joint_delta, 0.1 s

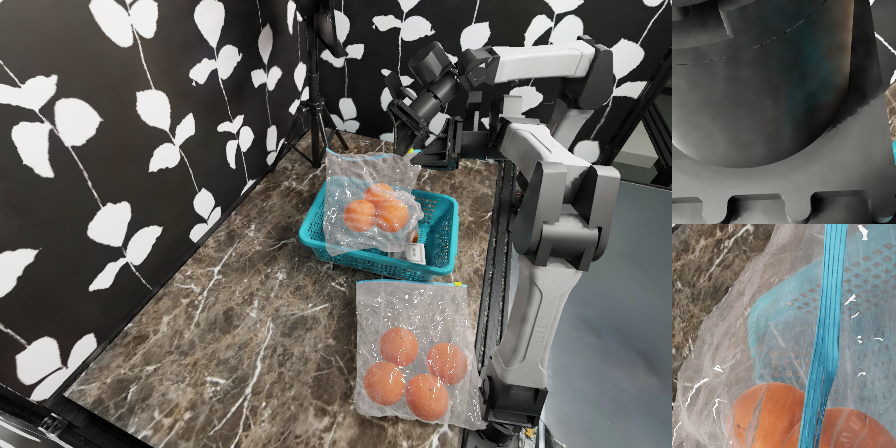R joints 25 89 84 -37 -21 52, 330 -47 246, 47 63 -62, -7 -67 -74, 7. L joints -72 116 105 -37 -78 7, 291 -46 248, 97 17 -15, -2 -59 -80, 6. Camera 169 593 677, 31 -64 -70, -90 -45 0

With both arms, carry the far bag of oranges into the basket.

R476441422518499463493 L480601639312458267494
